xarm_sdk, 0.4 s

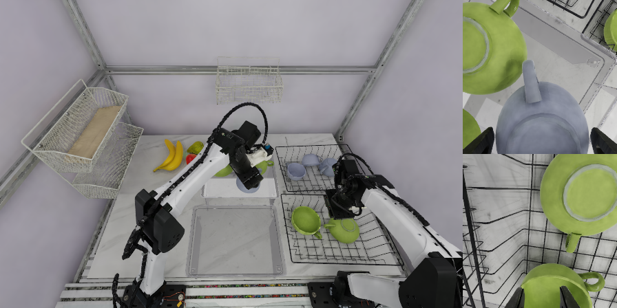R 248 -315 110, 15 -7 -99, -99 -6 -15, 33. L 338 -15 204, 17 -33 -93, -87 -49 2, 83. Camera -55 59 796, 64 -1 -76, -1 -100 1
right.set_servo_cartesian([248.2, -314.6, 110.2, -171.3, -4.5, -87.5])
right.set_gripper_position(299)
left.set_servo_cartesian([338.5, -14.7, 204.0, 179.0, -21.8, -60.4])
left.set_gripper_position(761)

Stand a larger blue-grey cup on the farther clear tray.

right.set_servo_cartesian([220.8, -326.6, 91.3, -181.7, -2.3, -94.8])
right.set_gripper_position(305)
left.set_servo_cartesian([336.5, -12.3, 211.8, 179.6, -22.7, -60.1])
left.set_gripper_position(391)
